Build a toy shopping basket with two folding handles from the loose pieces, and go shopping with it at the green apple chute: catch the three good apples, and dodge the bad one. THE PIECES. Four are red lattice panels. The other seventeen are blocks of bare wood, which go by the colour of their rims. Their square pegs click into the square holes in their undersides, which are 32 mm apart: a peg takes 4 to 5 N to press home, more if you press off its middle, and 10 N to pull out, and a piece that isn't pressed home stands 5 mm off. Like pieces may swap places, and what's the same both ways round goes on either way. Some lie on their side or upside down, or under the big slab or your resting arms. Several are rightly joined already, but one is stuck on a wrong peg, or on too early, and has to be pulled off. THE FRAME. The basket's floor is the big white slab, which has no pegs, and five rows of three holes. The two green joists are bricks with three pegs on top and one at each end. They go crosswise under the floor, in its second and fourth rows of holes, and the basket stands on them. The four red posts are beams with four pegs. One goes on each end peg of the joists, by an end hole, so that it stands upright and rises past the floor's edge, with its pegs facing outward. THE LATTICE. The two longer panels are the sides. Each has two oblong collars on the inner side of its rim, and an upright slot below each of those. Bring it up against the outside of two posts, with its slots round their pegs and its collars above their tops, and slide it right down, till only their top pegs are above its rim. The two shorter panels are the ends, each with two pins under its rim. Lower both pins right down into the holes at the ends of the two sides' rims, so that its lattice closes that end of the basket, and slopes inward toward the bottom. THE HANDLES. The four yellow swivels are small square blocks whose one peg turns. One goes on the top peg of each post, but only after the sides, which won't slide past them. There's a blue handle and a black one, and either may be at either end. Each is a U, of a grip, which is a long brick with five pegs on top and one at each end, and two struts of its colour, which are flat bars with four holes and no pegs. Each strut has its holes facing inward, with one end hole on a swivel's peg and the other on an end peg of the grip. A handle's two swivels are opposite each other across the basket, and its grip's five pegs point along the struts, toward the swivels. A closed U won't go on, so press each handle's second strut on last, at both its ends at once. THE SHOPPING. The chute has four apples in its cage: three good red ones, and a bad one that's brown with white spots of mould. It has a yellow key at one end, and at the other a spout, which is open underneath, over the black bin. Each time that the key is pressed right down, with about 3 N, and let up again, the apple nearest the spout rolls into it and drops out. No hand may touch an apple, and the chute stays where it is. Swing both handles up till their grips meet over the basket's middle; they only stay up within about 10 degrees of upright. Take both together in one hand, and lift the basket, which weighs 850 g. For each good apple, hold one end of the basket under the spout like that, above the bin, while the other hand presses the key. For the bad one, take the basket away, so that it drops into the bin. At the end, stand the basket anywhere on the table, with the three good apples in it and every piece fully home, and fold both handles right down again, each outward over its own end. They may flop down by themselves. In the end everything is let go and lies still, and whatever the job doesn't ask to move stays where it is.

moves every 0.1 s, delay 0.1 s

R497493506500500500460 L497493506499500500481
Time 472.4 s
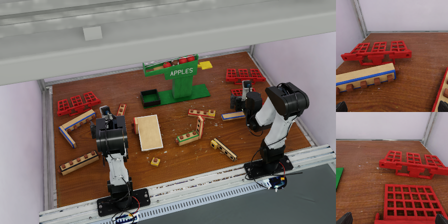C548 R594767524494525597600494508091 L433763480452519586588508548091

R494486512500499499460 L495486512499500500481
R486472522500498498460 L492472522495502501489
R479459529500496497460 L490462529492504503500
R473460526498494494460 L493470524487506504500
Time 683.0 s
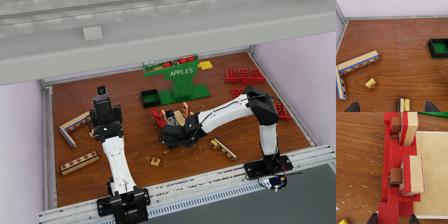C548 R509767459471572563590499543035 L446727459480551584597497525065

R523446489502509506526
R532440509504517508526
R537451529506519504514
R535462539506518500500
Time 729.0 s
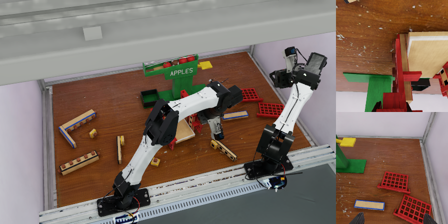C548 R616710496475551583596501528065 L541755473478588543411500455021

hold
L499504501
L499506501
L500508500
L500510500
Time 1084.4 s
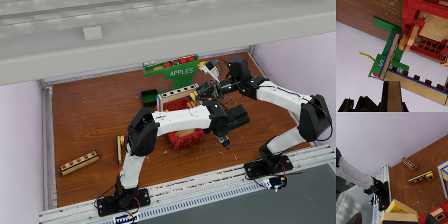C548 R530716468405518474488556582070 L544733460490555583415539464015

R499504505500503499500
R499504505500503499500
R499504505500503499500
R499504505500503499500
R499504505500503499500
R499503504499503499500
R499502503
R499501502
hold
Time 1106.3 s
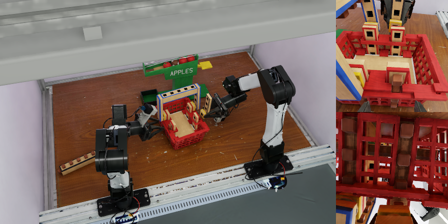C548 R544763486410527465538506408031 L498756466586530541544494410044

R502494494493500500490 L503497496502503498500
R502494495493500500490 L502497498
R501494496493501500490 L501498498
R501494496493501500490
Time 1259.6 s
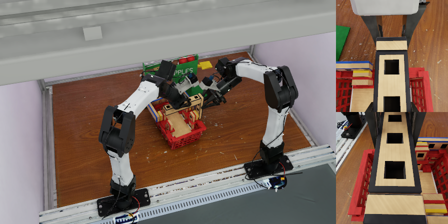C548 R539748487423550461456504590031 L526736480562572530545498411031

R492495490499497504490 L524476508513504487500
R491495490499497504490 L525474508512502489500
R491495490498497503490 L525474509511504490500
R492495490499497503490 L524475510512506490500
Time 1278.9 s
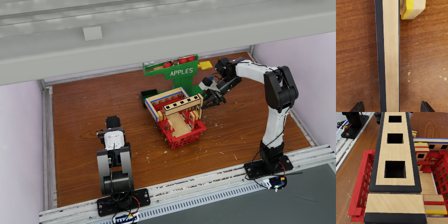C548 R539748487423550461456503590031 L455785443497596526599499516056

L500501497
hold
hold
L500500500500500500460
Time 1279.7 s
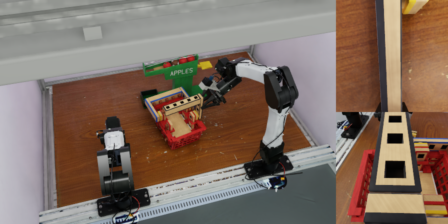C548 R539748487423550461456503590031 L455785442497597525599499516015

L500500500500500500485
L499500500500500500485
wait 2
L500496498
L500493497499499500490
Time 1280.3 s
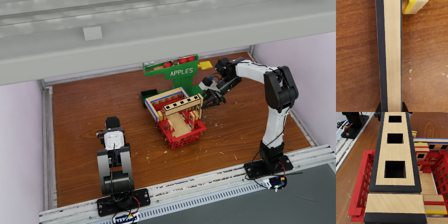C548 R539748487423550461456503590031 L455785442497597525599499516015

L500487495498499500490
L500482495498500500490
L499478496498500500490
L499477497498499501490
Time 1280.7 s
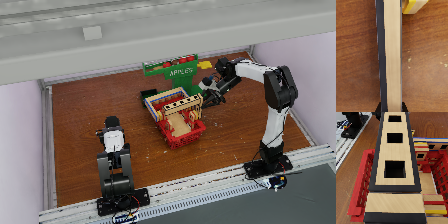C548 R539748487423550461456503590031 L455783439497598522599499516015

L499483498
L499489499
L499493501
L499493504
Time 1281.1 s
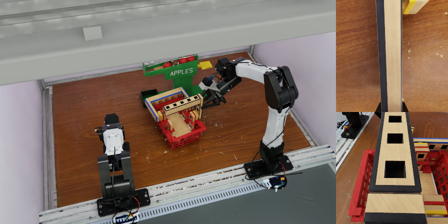C548 R539748487423550461456503590031 L455780438497598519599500516015

L499493506
L498493506
L498493506
L498493507
L499493507
L499493507503500501490
L498493507503500501490
L498493507503500501490
L498493507
L499493507
L499493507
L499493507
L499493507
L499493507
L499493506
L498493506
L498493506
L499494506
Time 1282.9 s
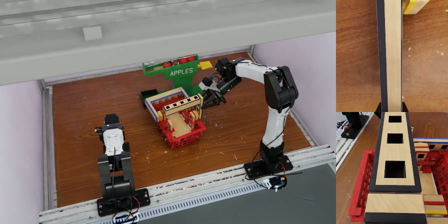C548 R539748487423550461456503590031 L455780437497598519599500516015

L499494506
L499494506
L499494506
R500497502501501501490 L500490512504502501490
R500494504502501502490 L501485518506504501490
R500494504501501502530 L503476529509508501490
R500494504501501502530 L506471537511512502490
R500494504501501502525 L509468541513515502490
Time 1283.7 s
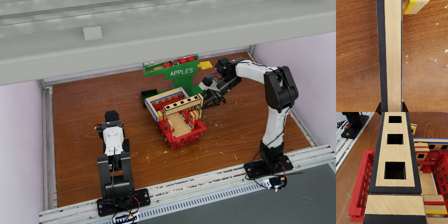C548 R539748487423550460456503590047 L455776442496597524599501513015

R501494505 L510467542514516502490
R501494505 L511470539513514501490
R506491508 L513468539514515501490
R512488510 L515467540514515501490
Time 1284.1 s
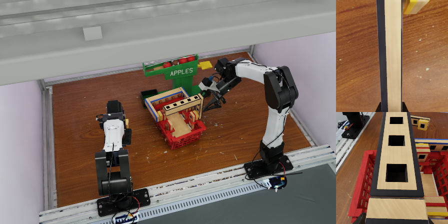C548 R539748487423550460456503590060 L457767451497594534600503499015

R514486512502502502500 L515467538514515501490
R517480520503502503500 L517465539515515501490
R519476525504502503500 L518464539515515501490
R519477526504502503500 L518465537515515501490
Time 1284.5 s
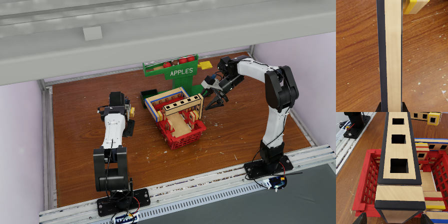C548 R542746489423550461456502590060 L460759460500590544599506486015

R513476530506503504512 L519463537515515501490
R507476535507504506512 L520462536515515501490
R502474540509505506506 L522461536515515500490
R498473544508508506500 L522461535516515500490
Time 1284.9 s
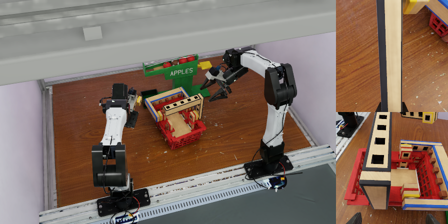C548 R544740497420550466458495591071 L465750468505585552596511475015

R496473544506509505500 L523461533516515501490
R494474544504510504500 L523462531516514501490
R487474543499514502500 L522463529515513500490
R481474541494517501500 L521464527514512500490
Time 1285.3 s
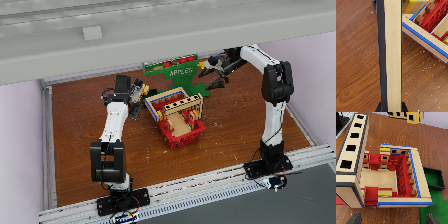C548 R541733508417549473463488592071 L470741475510579560592516464015

R483477534493516501500 L518470523512510500490
R478479527489516500500 L518472521512510500490
R473481522485517499500 L517473520511509499490
R469482518483518499500 L514477517510507499490
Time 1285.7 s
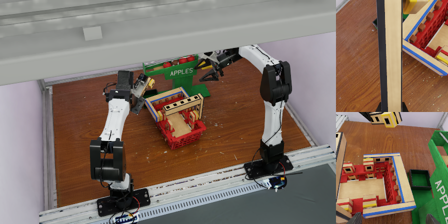C548 R535727514414546480476497597071 L473736479513575565589520458015

R468483517482519498500 L512480515509506498490
R470483514481519499500 L510484512507505498490
R471483513481520499500 L509485511507504498490
R472482510481519500500 L509485511507503498490
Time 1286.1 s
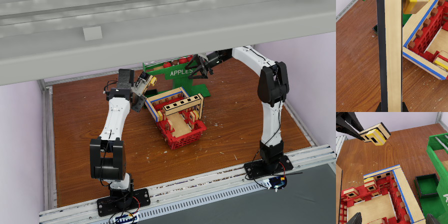C548 R524725513412544480488519597071 L474734480515574566587522456015

R473483507481519501500 L508486511506503498490
R475481504481518502500 L508486511506503498490
R476478502481518503500 L508486511506503498490
R477472501483517504500 L508486511506503498490
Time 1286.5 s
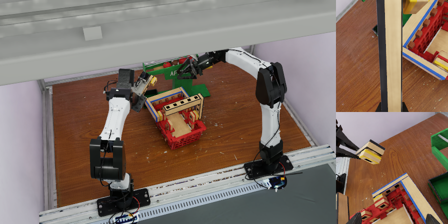C548 R514726509412542480501544590071 L474734480515574566587522456015

R478469499484517505500 L508486511506503498490
R480469500484516506500 L507488510506503498490
R483471501486514507500 L505491507504502498490
R487472506490513507500 L503496504
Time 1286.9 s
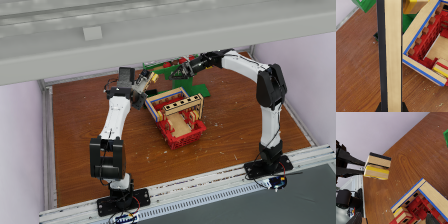C548 R506724503410538480510564576071 L476731482517571568587522455015

R490473508493512507500 L502497502
R492472509495511508500 L501499501
R494471508497509508500 L501499501
R495471508498508508500 L501499501
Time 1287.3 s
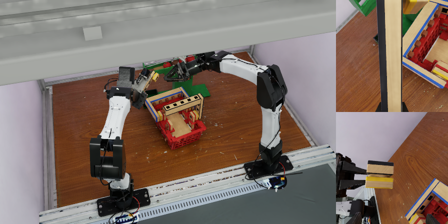C548 R503724501408535480514575564071 L476731483518570569586522455015

R496471510501508508500
R497472510500508508500
R496473509499507509500
R497473512499507510500
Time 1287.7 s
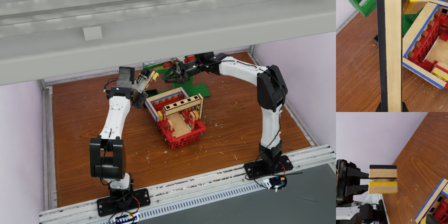C548 R501723499407532480515581557071 L476730483518570569586522455015

R499474514500506511500
R501473514503506510500
R501472513506505510500
R502471513507504509500
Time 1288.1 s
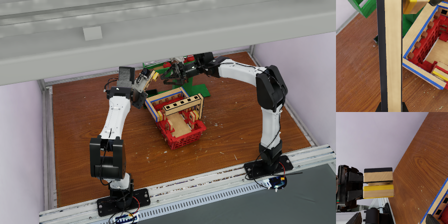C548 R500724499406528480515585550071 L476730483518570569586522455015

R503471512508504508500
R503472512508504508500
R503473512508504507500
R503473512508504507500
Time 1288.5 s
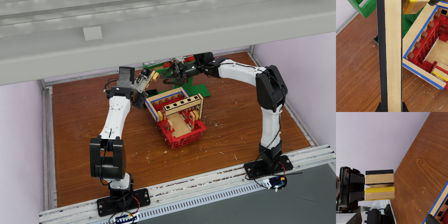C548 R499724499406527481514586549071 L476730483518570569586522455015

R504474512508504507500
R504473512509504507500
R504474512509504507500
R504474512509504507500
R504473512509504507500
R504474512509504507500
R504474512509504507500
R504473512509504507500
R504474512509504507500
R504474512509504507500
R504474512509504507500
R504474512509504507500
R504474512509504507500
R502476510508503506500
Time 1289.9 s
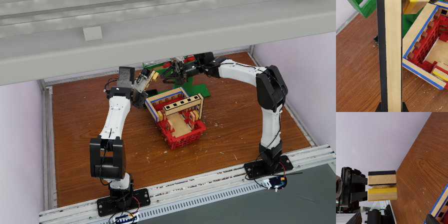C548 R499722499405526481513585550071 L476730483518570569586522455015

R502482509506503505500
R501490509504503503500
R500494509503502502500
R501496508502502501500
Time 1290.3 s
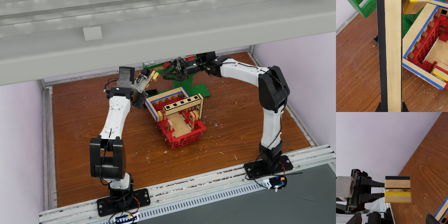C548 R500718500404522483510584554071 L476730483518570569586522455015

R501496508
R501496507
R500496507
R500496507
R498500505500502501500
R496503503499501502500
R490506501
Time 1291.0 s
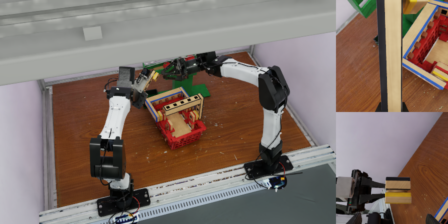C548 R500717500404522483509583555071 L476730483518570569586522455015

R486511499498501502500
R480512499
R476514499
R479516503497502498500
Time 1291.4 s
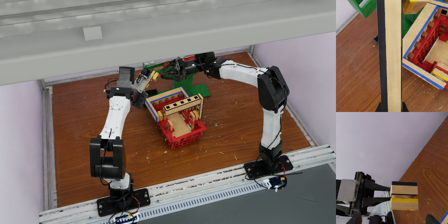C548 R497717499403518483506583555071 L476730483518570569586522455015

R480516506497502498500
R482512508498503498500
R482507507
R485505506
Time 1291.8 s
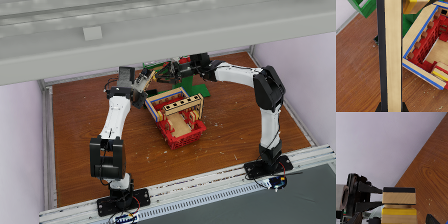C548 R493720498404519482507584553071 L476730483518570569586522455015

R485506506
R485508507
R485508507
R485509506
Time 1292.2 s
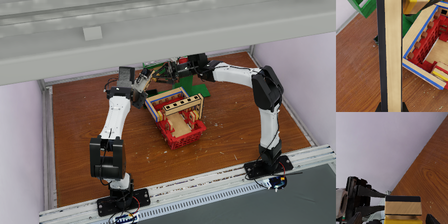C548 R490720497403519483507584553071 L476730483518570569586522455015

R486507506
R488507506
R490507507
R491507507
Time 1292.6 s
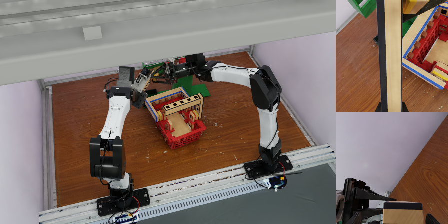C548 R489720497403519483507584553071 L476730483518570569586522455015

R491507507
R492507507
R492507507
R492507507
R492507507
R492507507
R493507505
R496504502
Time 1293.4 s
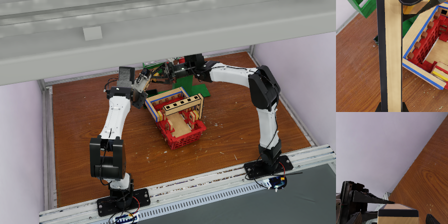C548 R487721498403520484508584553071 L476730483518570569586522455015

R498500501
R499498500
R499498500
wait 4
R499499500500499501460
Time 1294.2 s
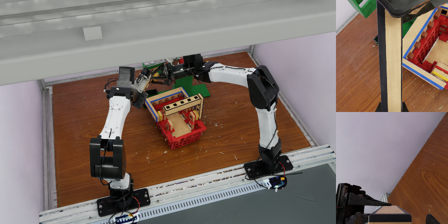C548 R487722499403520484509585553071 L476730483518570569586522455015

R500499501500500501460
R500500501500500500460
R500502501500500500468
R500502501500500500469
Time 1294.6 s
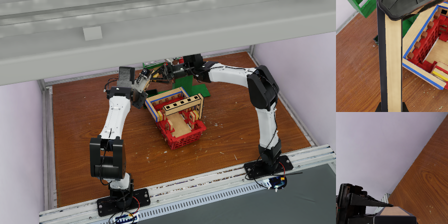C548 R486722498403519484508584553031 L476730483518570569586522455015

R501502501500500500469
R500502501500500500469
R501502501
R500502501
R500502501
hold
R500502501
R501502501
R501502501
R500502501
R501502501
R500502501
R500502501
R500502501
R501502501
hold
R500502501
R500502501
R500502501
R501502501
R501502501
R501502501
R501502501
R501502501
R501502501
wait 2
L500500500500500500520
L500499500500500500520
L500499500500500500517
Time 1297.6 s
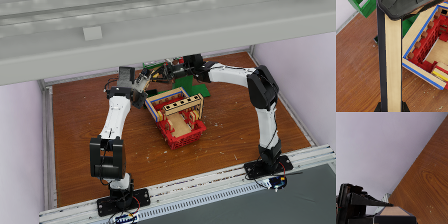C548 R486722499403519484508585553031 L476730483518570569586522455025

R500502499
R501501499
R501501499
hold
R501502499
R501502499 L499496496
L498492492
L496486487
L495480482
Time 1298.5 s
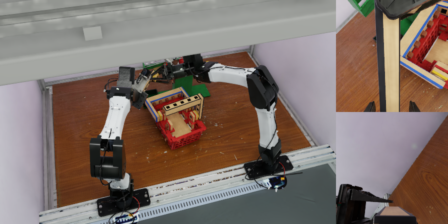C548 R486722499403519484508584553031 L476730482519570569586522455034

L494477479
L493479478
L493487483
L495495489
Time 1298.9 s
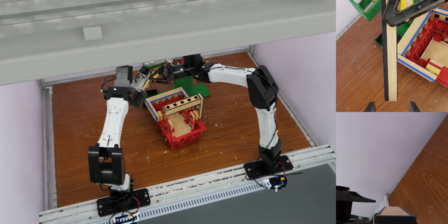C548 R486722499403519484508584553031 L476723477519568571586522455034

L497501493
L497502495
L497500497
L497500497
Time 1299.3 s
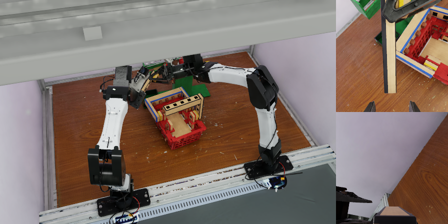C548 R486722499403519484508584553031 L475722476519569570586522454034

L497499498
L497499498
L497499498
L497499498
L497499498
L497499498
L498498499
L499498499
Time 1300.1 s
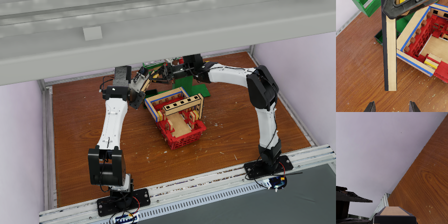C548 R486722499403519484508584553031 L475723475519570569586522454034

L500498499
hold
L499498500
L499498500
L500498499
L500498499
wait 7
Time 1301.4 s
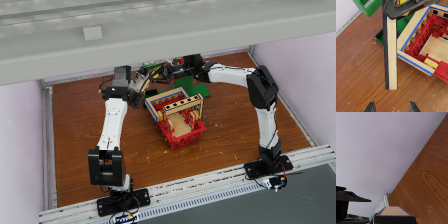C548 R486722499403519484508585553031 L475722475519570569586522454034

hold
hold
R500498498503499501490 L500499500500499497537
R500497497506499502490 L500498500499497495537
R499495495512498504490 L501496499498495490520
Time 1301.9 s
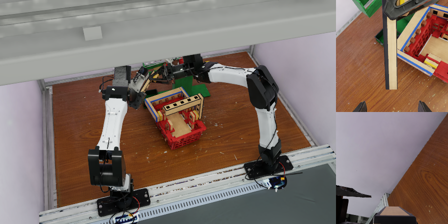C548 R486723499403520484508584554031 L475722475519570569586521454060

R499492494516497506490 L502495498497493485500
R499486491522497508490 L503494497496491481500
R498480489526496511490 L504494496495490478500
R498477488528496512490 L505493496494489476500
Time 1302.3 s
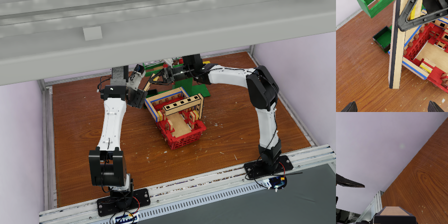C548 R487724497403520483505577563031 L475720475523568569591510460071

R498477489529496513490 L506492495493489475500
R498479490529497513490 L506492495493489474500
R498480490529497513490 L506492494492489474500
R498480490529497513490 L506492494492490474500
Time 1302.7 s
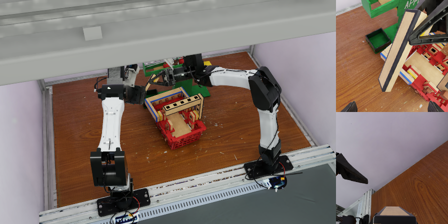C548 R486721494403516483495560580031 L475717474530566569595487471071

R499478489530497513490 L506491494491490474500
R499478489530498513490 L507490494491490474500
R500478489529498513490 L507490494491491474500
R500479489529499513490 L507491494490491474500
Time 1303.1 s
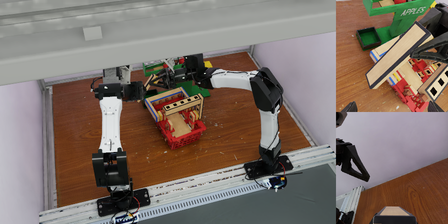C548 R486718490402511482487537592031 L476713472538563568591463483071

R500480489529499513490 L506491494490491474500
R501480489529499513490 L506490494489492474500
R501479489529499513490 L506490494489492474500
R501479489529500514490 L506489494489492474500
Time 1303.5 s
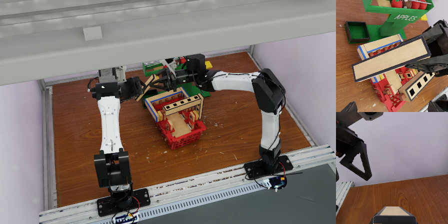C548 R487715487402507481482510598031 L476709471545558568581442496071

R502480489528500514490 L507491494488493474500
R502480488528501514490 L506490494487493474500
R502480489528501513490 L506489494487493474500
R503479489528501514490 L505489494487494474500
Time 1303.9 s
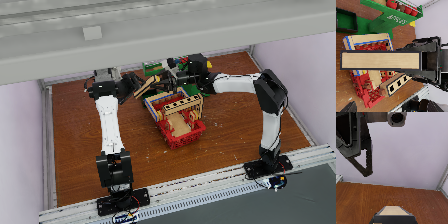C548 R487713483402502481481483597031 L477705469552553567566425508071

R503479489528501514490 L505490494486494474500
R504480489527502514490 L505490494486494474500
R504481488527502513490 L505489494486495473500
R504480488527503514490 L505489494486496474500
